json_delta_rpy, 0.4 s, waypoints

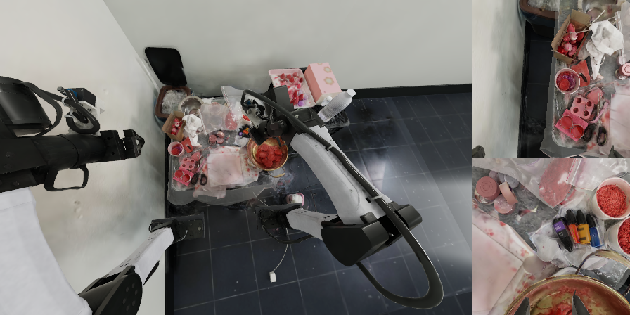R 354 -117 166, 38 25 -89, 58 -82 1, 30. L 282 276 306, 49 1 -87, 2 -100 0, 92. Camera 112 2 654, 28 -8 -96, -11 -99 5

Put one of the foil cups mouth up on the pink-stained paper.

{"right": {"position": {"x": 42.7, "y": 95.3, "z": -73.8}, "rotation": {"roll": 0.9, "pitch": -1.2, "yaw": 22.9}, "grip": 0.34}}
